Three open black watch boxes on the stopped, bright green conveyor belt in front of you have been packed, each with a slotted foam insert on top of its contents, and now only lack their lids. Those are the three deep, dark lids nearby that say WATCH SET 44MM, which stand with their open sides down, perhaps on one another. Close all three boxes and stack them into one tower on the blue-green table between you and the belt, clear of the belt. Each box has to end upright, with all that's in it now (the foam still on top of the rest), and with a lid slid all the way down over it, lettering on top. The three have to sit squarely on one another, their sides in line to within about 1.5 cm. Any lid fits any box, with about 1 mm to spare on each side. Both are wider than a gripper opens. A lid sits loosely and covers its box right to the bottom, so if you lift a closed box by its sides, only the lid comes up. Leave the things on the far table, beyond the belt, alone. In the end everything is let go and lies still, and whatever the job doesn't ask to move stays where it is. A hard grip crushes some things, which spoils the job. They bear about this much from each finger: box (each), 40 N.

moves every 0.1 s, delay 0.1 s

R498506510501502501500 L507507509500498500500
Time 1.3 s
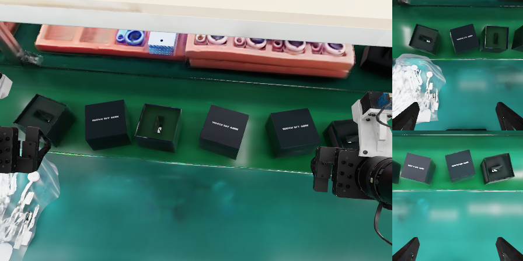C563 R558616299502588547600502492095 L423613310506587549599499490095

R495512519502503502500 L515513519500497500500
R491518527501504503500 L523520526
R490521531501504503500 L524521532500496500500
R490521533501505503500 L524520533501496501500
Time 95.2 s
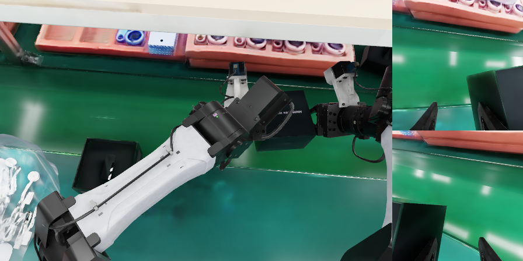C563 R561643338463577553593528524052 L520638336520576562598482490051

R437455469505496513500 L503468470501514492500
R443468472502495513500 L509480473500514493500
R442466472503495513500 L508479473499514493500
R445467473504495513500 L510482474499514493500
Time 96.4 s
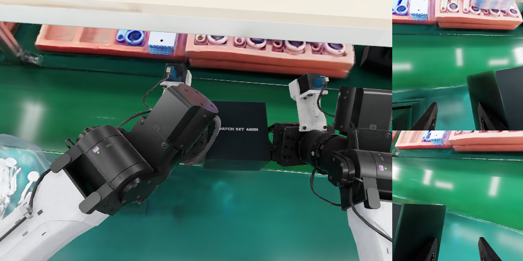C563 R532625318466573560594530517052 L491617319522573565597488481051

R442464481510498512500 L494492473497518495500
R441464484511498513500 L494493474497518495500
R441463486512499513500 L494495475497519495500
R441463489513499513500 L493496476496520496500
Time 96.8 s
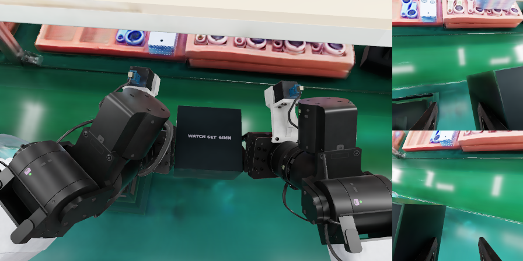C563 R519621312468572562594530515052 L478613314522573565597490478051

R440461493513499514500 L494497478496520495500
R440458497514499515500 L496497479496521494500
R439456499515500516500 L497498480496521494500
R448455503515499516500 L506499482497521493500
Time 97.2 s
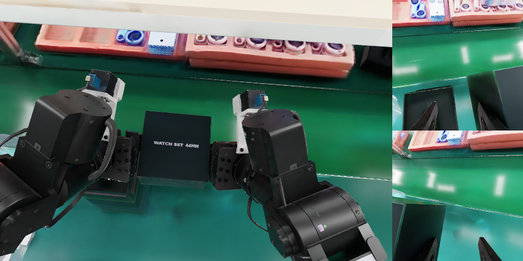C563 R505619308469571563595530513052 L465611311522573564596493474051

R446455505515498517500 L505499484497520492500
R442456504515498518500 L503500485497520492500
R434456503515497519500 L497500485497520492500
R441455503515497519500 L504499484498519491500
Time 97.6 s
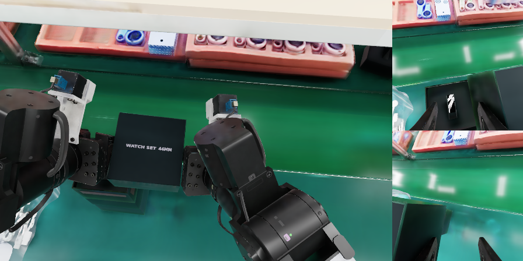C563 R495619306469570565595530512052 L454609310522573564596495473051

R441456504514496519500 L505500486498519490500
R441457504514496519500 L506501488498518490500
R439459503513496520500 L504502489498518490500
R442459502513496520500 L508502489498517490500
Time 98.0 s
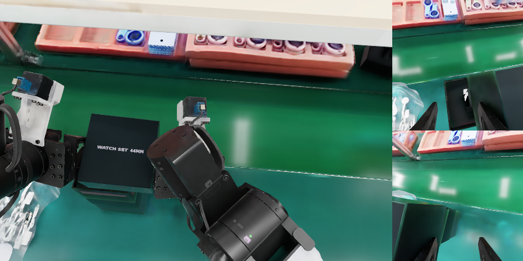C563 R484618306470569566595530512052 L444609310522573565596496473051

R450458502513496520500 L517501489498518490500
R456462502512495520500 L521501491499517489500
R458465502511495519500 L524502492500516489500
R458468502511494519500 L524503492500516489500
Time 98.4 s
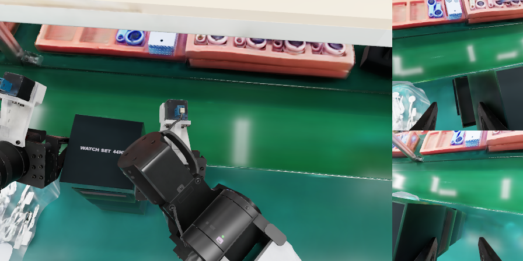C563 R480619306470568567595530512052 L440610310522573565596496472051

R458469502511494519500 L523502493500515489500
R459469502511494519500 L524500493501515489500
R459471501510494519500 L524500494501515489500
R459473500509494519500 L524500494501514489500
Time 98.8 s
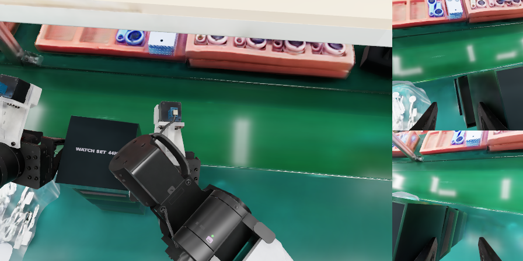C563 R478620306471568568595529511052 L438611310523573565596495472051

R459473500509494519500 L524499494501514490500
R461472500509494519500 L526498494501514490500
R463471500509493519500 L528497494501514489500
R464470500509493519500 L529497494501514489500
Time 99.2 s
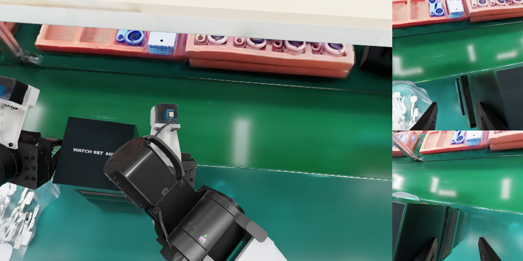C563 R477621306471568568595529511052 L437612311522573565596496471051

R464470500509493519500 L529497493501514489500
R464469500509493519500 L529496493501514489500
R464469500509493519500 L529496493501514489500
R464469500509493518500 L529496493501514489500
R464469500509493519500 L529496493501514489500
R466471498509491523500 L529500493501512493500
R467473497510490528500 L529505493501510497500
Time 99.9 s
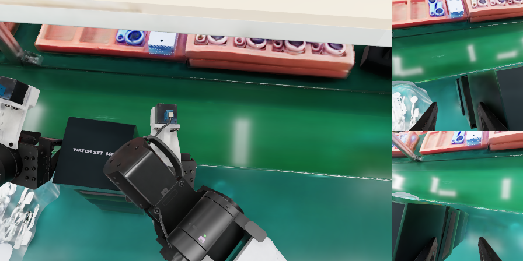C563 R477621306471567568595530511052 L437612311522573565596497471051

R465481499509489526500 L529509494501512495500
R461483503509489523500 L527510495501513492500
R457476507508489520500 L522505502501512490500
R457470509507489517500 L520499507500513489500
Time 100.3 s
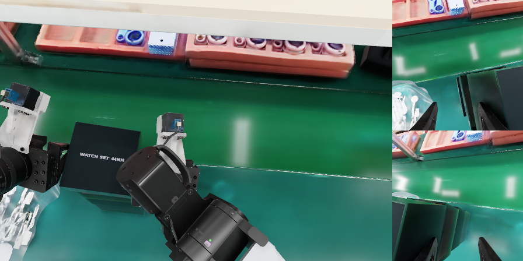C563 R477627306468567567593534511052 L437616311520574564596500471051

R457469510503491514500 L521502506495513485500
R459470510498492511500 L523507504490513480500
R461472507496492509500 L525510501488513477500
R462475504495492509500 L528510497488513476500
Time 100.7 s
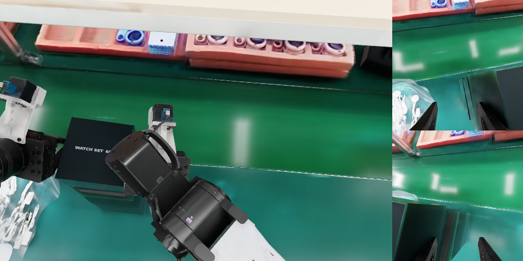C563 R474629310471573562595530509052 L433621315522578559596493473051

R464476501497492510500 L531505494491513478500
R465477499500492513500 L533502492495513480500
R465477498502493515500 L534499491497512482500
R465477498503493516500 L533500491498512483500
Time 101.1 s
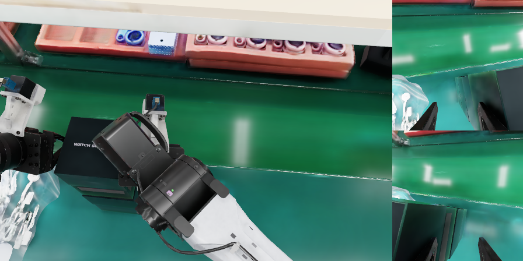C563 R473630311476579556597525507052 L433624316528580553595485473051

R464478500504493516500 L532503492498512483500
R464480500504493516500 L531505493497511484500
R463479501504493517500 L531505494498511484500
R463477501504494517500 L531502494498511485500
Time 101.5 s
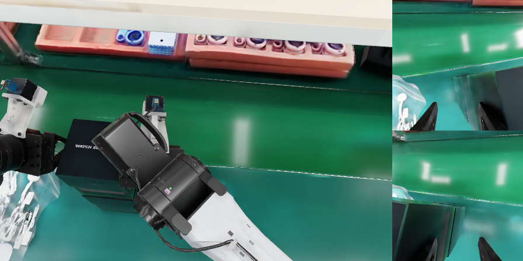C563 R474631310478581554597523506052 L433627316530580552595483473051

R463476501505493518500 L531500494499511485500
R463474501505493518500 L530497494499511485500
R462473501506493519500 L530496493500511485500
R462473501506493519500 L530496493499511485500
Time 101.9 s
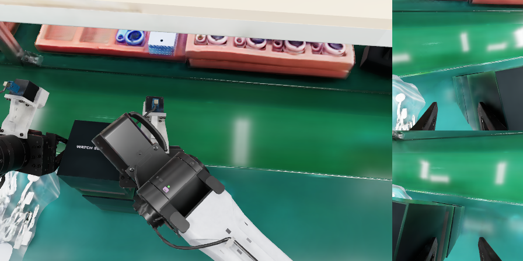C563 R474632310478581554597522506052 L433627316530580551595482473051

R463473501506493518500 L530496493499511486500
R463473501506493518500 L530496493499511486500
R462473501506493518500 L530496493499510486500
R463473501506493519500 L530496493500510486500
R460480503508493520500 L530504495502511486500
R458487505510493522500 L530512496504511486500
R458497505509493521500 L529522495503511486500
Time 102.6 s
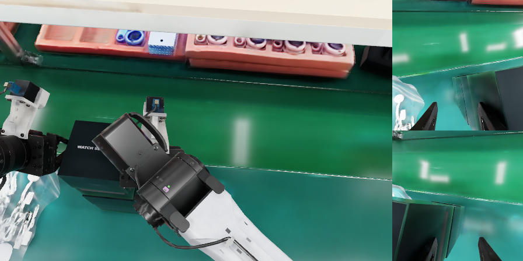C563 R474635310479582553597522506052 L433631317531580551594481473051

R459498505509493522500 L529524495502511486500
R461491504509493521500 L529515495503510486500
R464487504509494520500 L528510495503510487500
R477484503508496514500 L519500498504507491500
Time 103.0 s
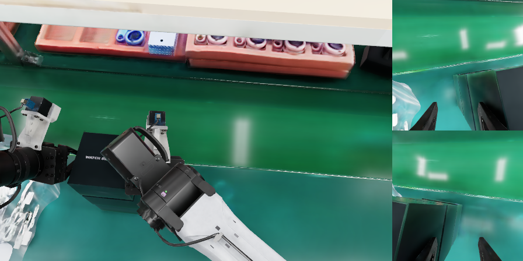C563 R474645310479583552597522505052 L433642316531581550594480473051

R491486503507499508500 L509497500504504496500
R492486502506499507500 L508497500503504496500
R500495500503499503495 L501499499501502498495
R508503499500499498495 L494502499499501500495
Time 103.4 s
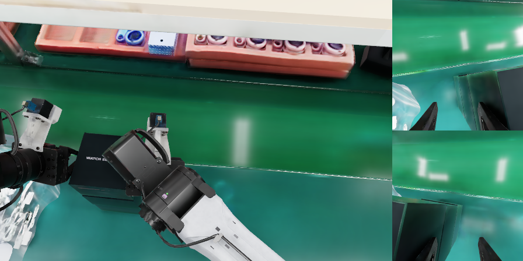C563 R473645310478582552597522506050 L433642317531581550594480473049

R511500498500499498492 L494499498499502499493
R513495498501499499495 L494496497499504499500
R524488494 L486487495500505498500
R533481489 L478479493501506498500
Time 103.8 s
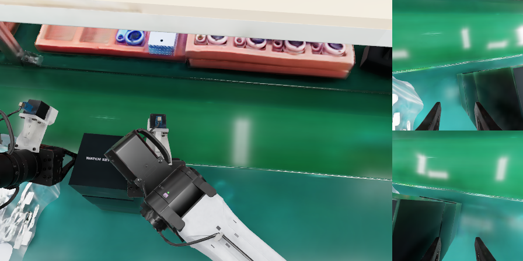C563 R477646309479584550598521507043 L427642316529582549595481475043

R540475485502500501527 L471475492502505497527
R538474485502500501527 L475478490501506497527
R534480486502500501515 L482482490501506496515
R528488487 L489485491501507496500
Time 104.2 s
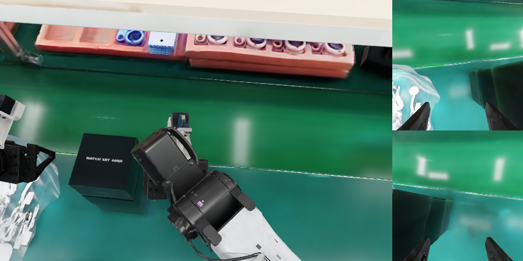C563 R486638306478583552597522506069 L416636315527582550596482477069

R521494489 L496488493501507496500
R517493492501499500525 L498488495502506496525
R515493493501500500525 L499488497502505496525
R515493493502500500513 L498488497503504496513
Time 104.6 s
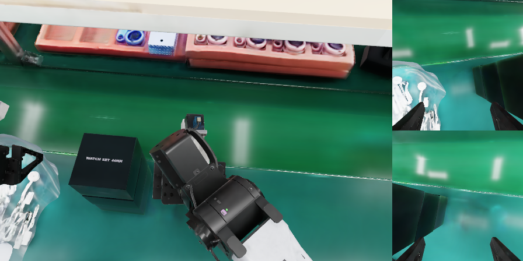C563 R492637304478584550597522506093 L411634314528583549595482475094

R514492494 L499489498503504496500
R513493494 L499490498503504496500
R513493495 L500490499502504496500
R512493495 L500489500502503496500
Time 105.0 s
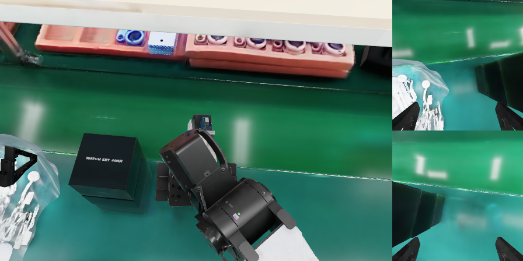C563 R494635302478583551597522507094 L408633313528583549595482475094

R511494496 L501490500503503496500
R508495496 L503491500503503496500
R506496497 L506493500503503496500
R505496497503501502500 L507493501503503496500
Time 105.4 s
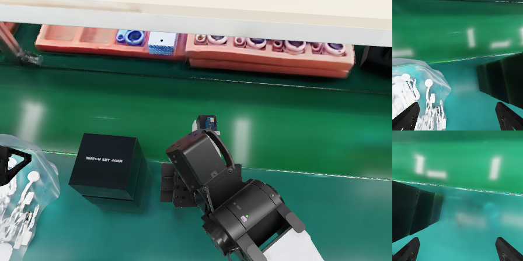C563 R495635302478584550597521507094 L407632313528583549595482475094

R505496498503501502500 L507493501503503496500
R505496498503501502500 L507493501503503496500
R503494501503501502500 L506494501502503496500
R500496502 L504496501502502497500
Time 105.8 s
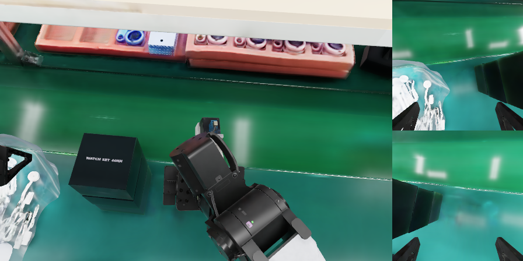C563 R497634301478583551597522506094 L408631313531581550594481473094

R499499503 L502498500
R499500502
hold
hold
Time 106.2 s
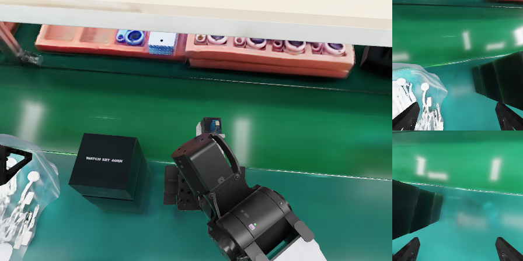C563 R497634301477582552597523507094 L409630313533580550594479472094

hold
hold
hold
hold
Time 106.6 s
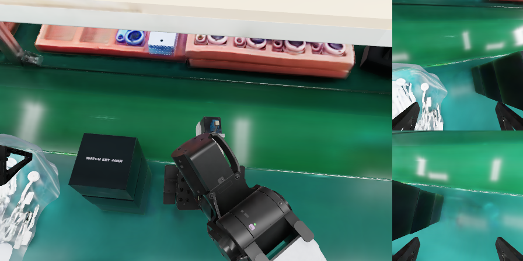C563 R496634301477582552597523507094 L409630313533580550594479472094

hold
hold
hold
hold
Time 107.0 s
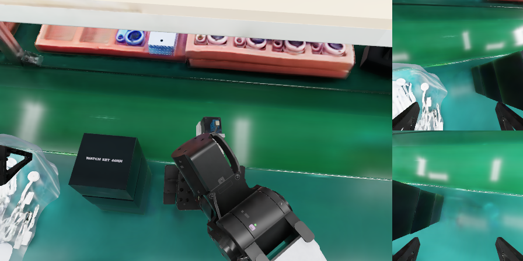C563 R497634301477582552597523507094 L409630313533580550594479472094

hold
hold
hold
hold
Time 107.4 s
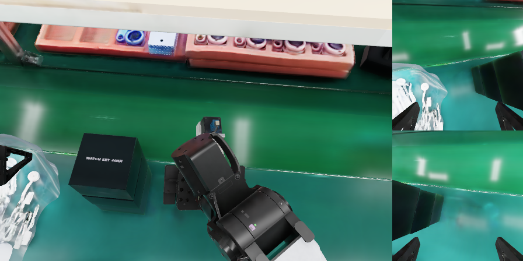C563 R497634301477582552597523507094 L409630313533580550594479472094

hold
hold
hold
hold
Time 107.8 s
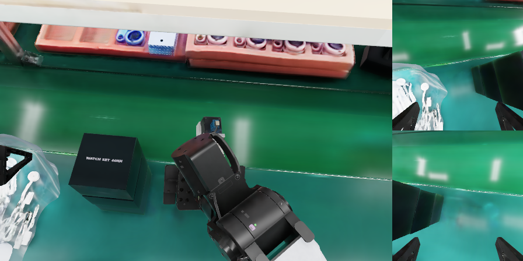C563 R497634301477582552597523507094 L409630313533580550594479472094

done
